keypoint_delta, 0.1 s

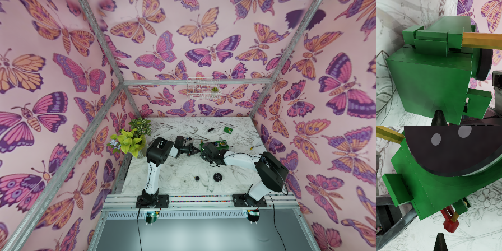R 110 826 401, -30 83 47, 79 49 -36, 0. L 82 844 447, 97 26 2, 26 -97 0, 0. Camera 889, 0 76 65, 100 0 0

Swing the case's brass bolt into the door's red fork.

R506507497512510491513507490 L500500500
